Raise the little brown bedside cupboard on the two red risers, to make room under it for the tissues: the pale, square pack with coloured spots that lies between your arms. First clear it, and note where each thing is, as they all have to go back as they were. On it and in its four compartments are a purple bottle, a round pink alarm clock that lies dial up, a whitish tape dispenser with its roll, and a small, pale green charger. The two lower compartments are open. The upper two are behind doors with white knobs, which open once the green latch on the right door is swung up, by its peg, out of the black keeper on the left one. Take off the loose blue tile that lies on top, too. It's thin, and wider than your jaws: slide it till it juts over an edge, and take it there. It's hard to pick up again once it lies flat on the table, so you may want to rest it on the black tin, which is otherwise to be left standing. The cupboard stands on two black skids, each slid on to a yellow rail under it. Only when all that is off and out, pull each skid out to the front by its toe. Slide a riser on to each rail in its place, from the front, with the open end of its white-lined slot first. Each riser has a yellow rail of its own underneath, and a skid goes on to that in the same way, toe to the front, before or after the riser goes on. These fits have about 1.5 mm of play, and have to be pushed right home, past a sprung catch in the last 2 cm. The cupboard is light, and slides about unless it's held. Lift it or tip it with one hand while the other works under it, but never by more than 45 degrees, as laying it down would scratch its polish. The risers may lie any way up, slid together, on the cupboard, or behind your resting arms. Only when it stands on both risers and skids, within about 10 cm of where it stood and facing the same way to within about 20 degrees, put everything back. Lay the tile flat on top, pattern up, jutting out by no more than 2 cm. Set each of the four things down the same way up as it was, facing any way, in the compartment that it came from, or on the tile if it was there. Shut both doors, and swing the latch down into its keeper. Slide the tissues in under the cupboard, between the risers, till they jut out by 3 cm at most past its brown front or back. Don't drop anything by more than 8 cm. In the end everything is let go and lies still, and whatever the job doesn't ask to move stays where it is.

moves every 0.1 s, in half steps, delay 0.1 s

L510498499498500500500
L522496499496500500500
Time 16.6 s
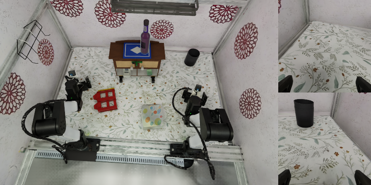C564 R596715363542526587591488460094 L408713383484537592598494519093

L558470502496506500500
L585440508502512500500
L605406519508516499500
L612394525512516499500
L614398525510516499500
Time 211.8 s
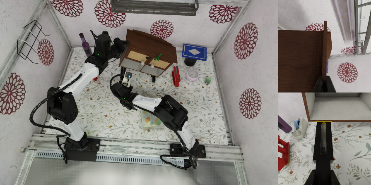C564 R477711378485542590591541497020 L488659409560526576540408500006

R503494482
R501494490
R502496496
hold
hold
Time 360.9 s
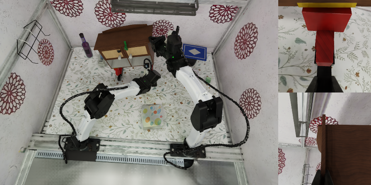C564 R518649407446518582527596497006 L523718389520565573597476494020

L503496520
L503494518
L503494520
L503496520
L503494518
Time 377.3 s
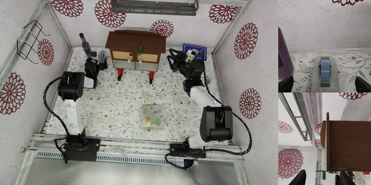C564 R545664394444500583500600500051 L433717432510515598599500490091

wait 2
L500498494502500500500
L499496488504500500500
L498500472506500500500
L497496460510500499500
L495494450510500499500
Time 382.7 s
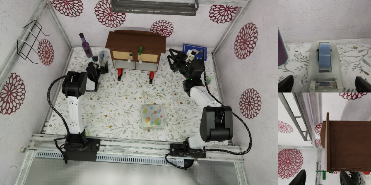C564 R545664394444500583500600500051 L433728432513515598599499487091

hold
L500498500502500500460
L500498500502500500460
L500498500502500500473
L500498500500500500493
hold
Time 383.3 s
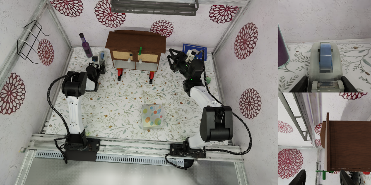C564 R545664394444500583500600500051 L433728432513515598599499487048

L504498500
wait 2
L504494498
L502490498496500500500
L500468498
L500446496
L500430498500500500500
L500416498506500500500
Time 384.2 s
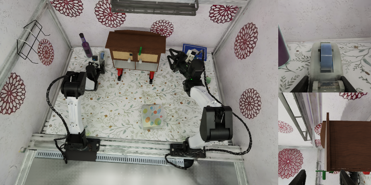C564 R545664394444500583500600500051 L433727432512519597599499487047

L500422500512500499500
L502428502514500499500
L502430504516500499500
L500430504516500499500
L500430504516500499500
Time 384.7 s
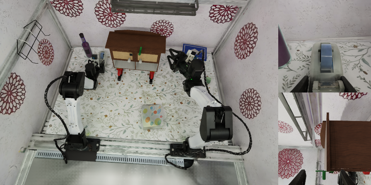C564 R545664394444500583500600500051 L433726431512522597599499487047

L500430504518500499500
L500434504518500499500
L500460502512498499500
L500508498
L500538496490500501500
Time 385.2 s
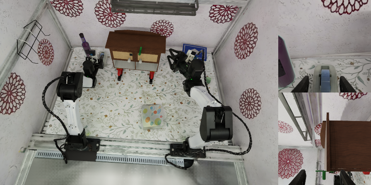C564 R545664394444500583500600500051 L433712432513510599599500487046

L498542496488498501500
L498542496488498501500
L498540496488500501500
L498536496490500501500
L498530498492500501500
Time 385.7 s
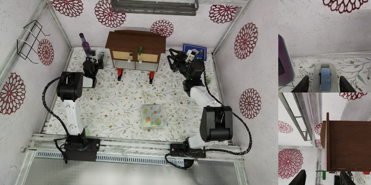C564 R545664394444500583500600500051 L433714432513512599599500487046

L500516498
L500504500
L500496500
L500494502
L500494502
L500494502
L500496502
L500496502
L500494502
L500496502
L500496500502500500540
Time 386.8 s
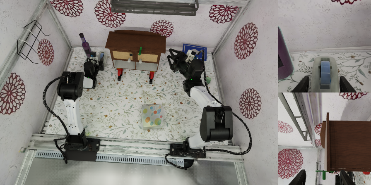C564 R545664394444500583500600500051 L433717432513515598599500487046

L500496500502500500540
L500494502502500500527
L500496502502500500507
L500496500
L500496500
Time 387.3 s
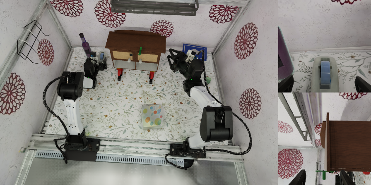C564 R545664394444500583500600500051 L433717432513515598599500487091

L500496500
hold
L500502502
L500508504504500500500
L501530510
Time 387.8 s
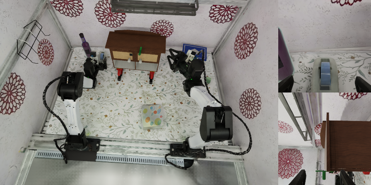C564 R545664394444500583500600500051 L433717432513514598599500487091

L503552514
L503558514500500500500
L501552512500500500500
L499526510
L499508510
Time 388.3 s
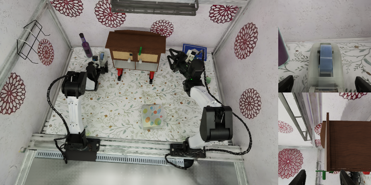C564 R545664394444500583500600500051 L433729433513517598599499487091

L501496508
L500494506
L500496506
L500496506
L500496506
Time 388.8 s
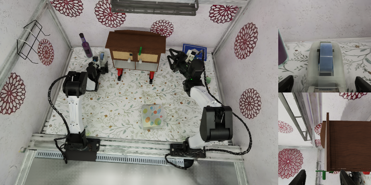C564 R545664394444500583500600500051 L433730433513515598599500487091

L500498504
hold
hold
L500500502500500500460
L500500502500500500460
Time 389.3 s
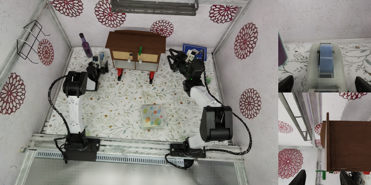C564 R545664394444500583500600500051 L433730434513514598599500487082

L500500500500500500471
L500500500500498500483
L500500500498498500483
L498500500500498500483
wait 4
L498496500498498500490
L498492498496500500490
L498470498
L498446498498498500490
L505430478
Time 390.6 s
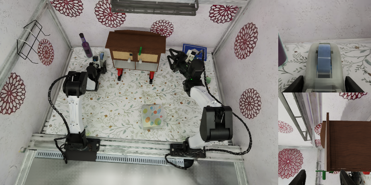C564 R545664394444500583500600500051 L433729434513515598599500487061

L507418457
L515404423510498499490
L526390402518498497490
L536386379522500497490
L540382369526500496490
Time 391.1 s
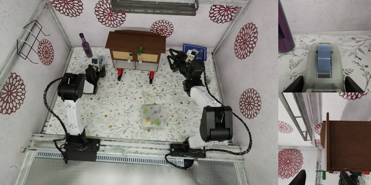C564 R545664394444500583500600500051 L433727419509526596600501491061

L537382365528498494490
L531384366528494494490
L534388374528492492490
L536394379526490492490
L558400408526488492490
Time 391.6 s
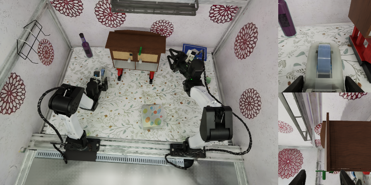C564 R545664394444500583500600500051 L440721391508529595599503490061

L574410431522488493490
L606420461520490493490
L621430478515490491490
L614428499515494489490
L601426507517498485490
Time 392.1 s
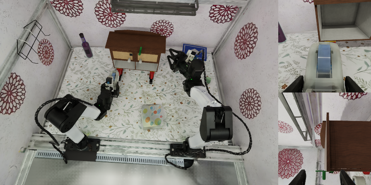C564 R545664394444500583500600500051 L462711376510523597599506488061

L551448507513496487490
L514468505509494489490
L496474504507494489490
L498470504507496489490
L500466504509498487490
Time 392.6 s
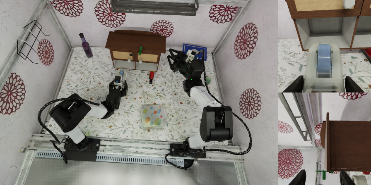C564 R545664394444500583500600500051 L475706376511519598599506488061

L502466504509498487490
L502466504509500487490
L504466504509500489490
L504468504509500491490
L504470502507500491490
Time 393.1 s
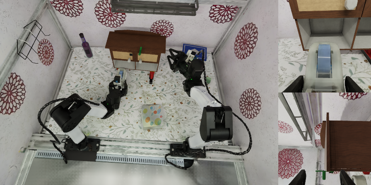C564 R545664394444500583500600500051 L474705377510518598599503489061

L502478502506500494490
L500488500
hold
L500506498
L500506498
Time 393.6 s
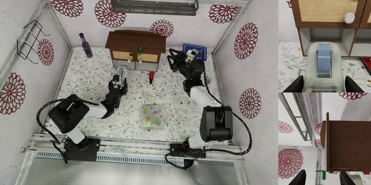C564 R545664394444500583500600500051 L475701377511514598599500489061

L500506500
L500506500
L500506500
L500506498
L500506500
L500506500
L500506500
L500504498
L500504500
L500504500
L500504502
L500504504
L503504514
L503504522
L506506538
L509512548
L510514555
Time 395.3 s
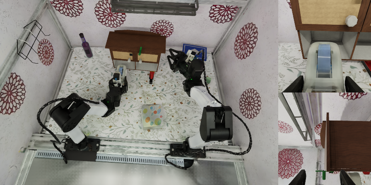C564 R545664394444500583500600500051 L475700380509513599600499491061

L508512558498502504490
L507510550
L507512540498504504490
L507514522498506504490
L507514512496506504490
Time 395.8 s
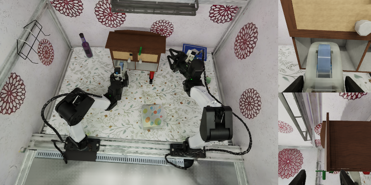C564 R545664394444500583500600500051 L475700390508513599600498492061

L504514506498504506490
L504512506498504504490
L504510506
L504510506
L502508506
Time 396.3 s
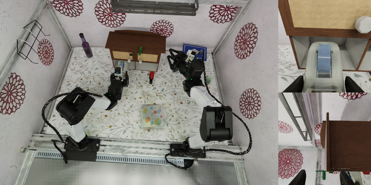C564 R545664394444500583500600500051 L476701390509514599600499491061

L500502504
hold
L502494502
L502496502
L500496500
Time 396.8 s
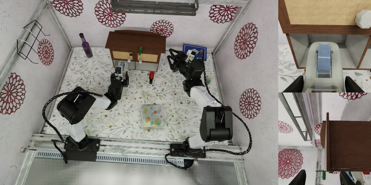C564 R545664394444500583500600500051 L476703391510515598599501490061

hold
hold
hold
R514516499499502488519 L500500506
R528534496498506476519 L501500512
R564564492499514456510 L502500528
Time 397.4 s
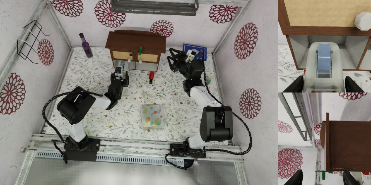C564 R545665394444501583502600500064 L476702391510515598599500490061

R595588486498522442500 L505498542
R621596480499528430500 L506500554
R629588478503528426500 L508502558
R633584479505530422500 L509510551496502504490
R633588479503530420500 L509514546494504506490
